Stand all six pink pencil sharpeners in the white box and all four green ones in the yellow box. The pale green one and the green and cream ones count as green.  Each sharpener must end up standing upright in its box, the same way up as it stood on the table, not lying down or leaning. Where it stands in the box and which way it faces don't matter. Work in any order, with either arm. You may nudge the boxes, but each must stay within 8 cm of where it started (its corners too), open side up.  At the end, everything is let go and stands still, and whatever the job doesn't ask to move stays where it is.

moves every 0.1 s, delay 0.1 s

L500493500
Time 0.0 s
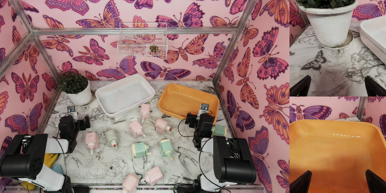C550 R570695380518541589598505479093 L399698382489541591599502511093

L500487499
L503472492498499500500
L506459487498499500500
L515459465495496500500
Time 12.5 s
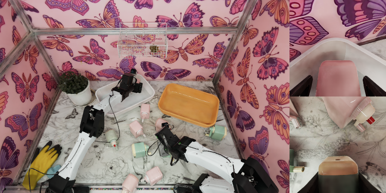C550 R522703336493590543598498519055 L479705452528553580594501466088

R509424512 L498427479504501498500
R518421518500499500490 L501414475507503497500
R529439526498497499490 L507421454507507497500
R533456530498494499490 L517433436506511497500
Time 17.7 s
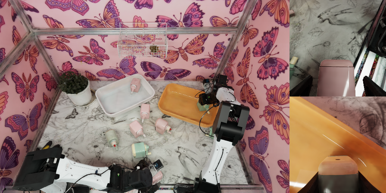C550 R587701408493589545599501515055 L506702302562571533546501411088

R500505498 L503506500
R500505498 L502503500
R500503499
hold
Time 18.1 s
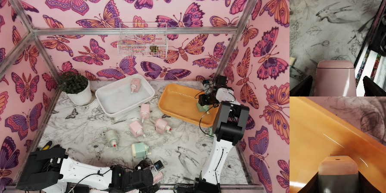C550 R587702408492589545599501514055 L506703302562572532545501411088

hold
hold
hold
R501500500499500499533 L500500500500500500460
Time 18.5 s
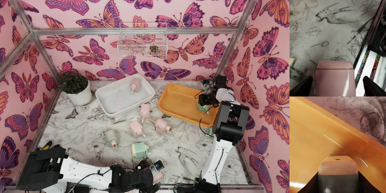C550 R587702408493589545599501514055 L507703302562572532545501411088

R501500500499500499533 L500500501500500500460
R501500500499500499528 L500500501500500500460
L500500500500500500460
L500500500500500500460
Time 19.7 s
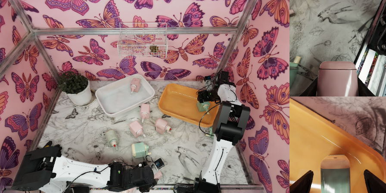C550 R588693409493590544599500516087 L506693304560574531545502411056

R499470456491477501500 L469429561499496499490
R501476451492473501500 L461450571499497501490
R500481449492471500500 L459470576499498502490
R499480451494470500500 L463477575500500500490
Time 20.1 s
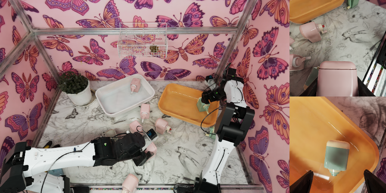C550 R590689398485594531593503536087 L495675330556573538556500417056

R499478454496469499500 L469476574501502497490
R500478454497469499500 L474475577502502495490
R502480454497470498500 L476479580502501496490
R502482453497470498500 L475483581502500496490
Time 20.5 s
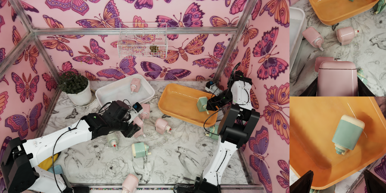C550 R593687386480596520580505559087 L482672360553574542563499423056

R503485453497471497500 L473486581502500496490
R504489452496471496500 L472488581503499496490
R504495449495471495500 L472490582503498497490
R505498449494471495500 L472492582502498497490
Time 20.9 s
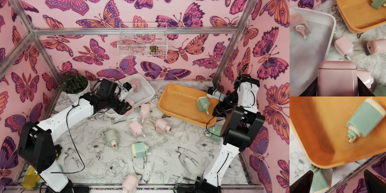C550 R595685377479597513565503576087 L471672386550573546569498428056

R506501449495471495500 L471497583502497497490
R507501451495471494500 L469501583502496497490
R507502456497474494500 L470505576501496498490
R508503463499477493500 L473505571500496499490
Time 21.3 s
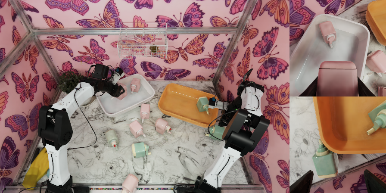C550 R599688364483598502541505591087 L457676420545572552577499436056

R506501474502483495500 L482499549500497499490
R505499484503488496500 L490493530501498500490
R503496491503493497500 L498490507
R500496492502496499500 L503487500
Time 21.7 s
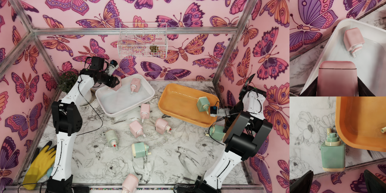C550 R601690360487599502529502596087 L449679436541573555581500441056

R498495491 L506489497
R496494489 L506491498
R496494489 L506491499
R495494489 L506490500502502499490
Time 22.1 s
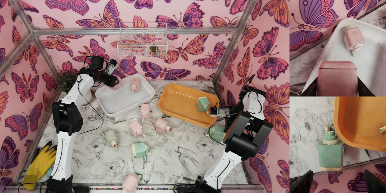C550 R602690360488599503528501596087 L449679435541574554581499441056

R496494491 L506490500503502499490
R497496493 L506491500502501499490
R497499495 L506495500
R497502496 L504495500
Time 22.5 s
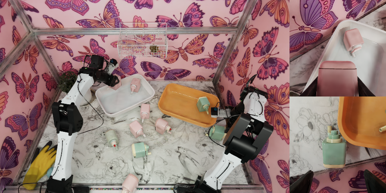C550 R601688358488599503527500596087 L450677435541573555580500440056

R497501498 L502496501
R498501499
hold
hold
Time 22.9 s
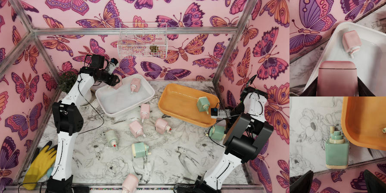C550 R601688357487599502527501596087 L451676435542572555580500439056

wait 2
L499502500
L499502500
L499502500
L499502500
L499502500
R500508500 L503510502
R501516499500502499500 L506518504500500499490
R501527499 L510534509501499499490
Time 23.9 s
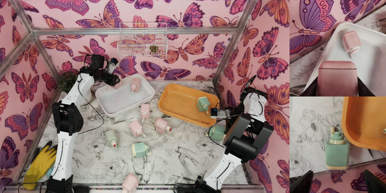C550 R600690356486599501527503596087 L451676435542572555580500440056

R504533501502503498500 L514548513
R506532504503503497500 L516553515
R507529507504503497500 L516551518
R508519508504503497500 L512542516503499501490
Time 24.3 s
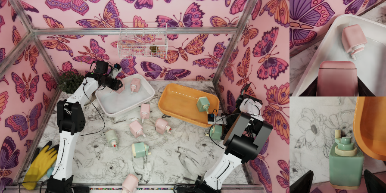C550 R598701354485599500528504596087 L455693438543573553579498439056

R507514507503502497500 L508532514503499501490
R506509506502502498500 L504519510503499501490
R505507504 L502508508504499501490
R504505503 L501500507504499501490
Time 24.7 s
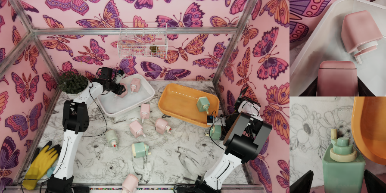C550 R599703355487599502528502596087 L457702439543574552579497439056

R504505502 L500499505504499501490
R503505502 L500500504503499501490
R503505502 L500500503502499501490
R503505501 L500502502
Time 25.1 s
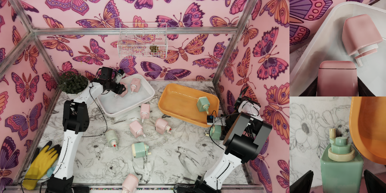C550 R600703356487599503529501596087 L457701441543572554579498439056

R502505500 L500502501
R501504499 L500502501
R501503499 L500503500
L500502500
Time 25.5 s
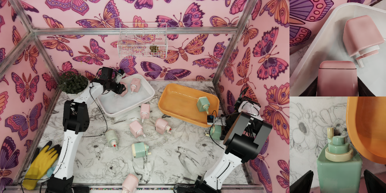C550 R600704356487599503530501595087 L457701441542572555580500439056

L500502499
hold
hold
hold
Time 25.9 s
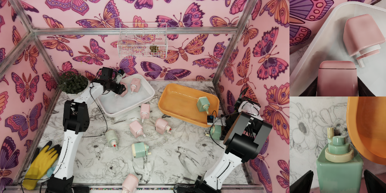C550 R600704356487599503530501595087 L457702441542572555580500440056

hold
hold
R500500500500500500460 L500499500500500500523
R500500500500500500460 L500499500500500500523
R500500500500500500460 L500499500500500500521
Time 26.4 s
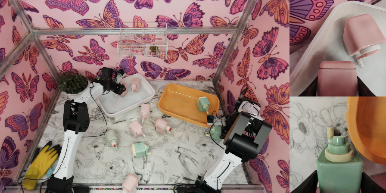C550 R600704356487599503530501595056 L457702441542572556580500440077

R499500499499500500460
R499500499499500500460
R499500499499500500460
R499491499 L498493496
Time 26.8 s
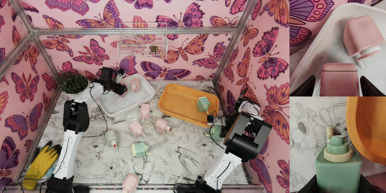C550 R600704356487599503530501595056 L457701441542572556580500440078

R499481498 L496485493
R498460497498500501490 L493470489
R498440498 L490454484
R497428499 L494444479501497500500
R493427494499500502490 L500439476503495499500
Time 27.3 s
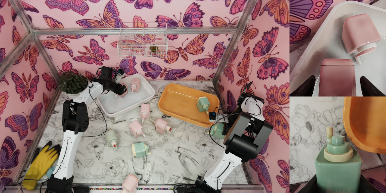C550 R602692357488599502530502595056 L456696438542573554580499440078

R485439497498506502490 L516447466505487498500
R480451502498511502490 L533457456507480498500
R466466520499526502490 L546468447510473497500
R456473538500538501490 L551468449514469495500
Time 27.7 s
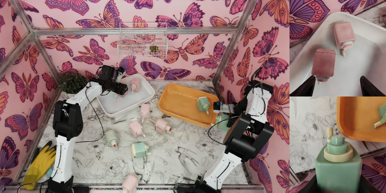C550 R599677359489599502539502592056 L465687422534573559587500450078

R450482553502549501490 L545473451517465494500
R450489560503557501490 L536479454518462494500
R454498559503558501490 L531492455515465495500
R458502560505556500490 L531502454511470496500
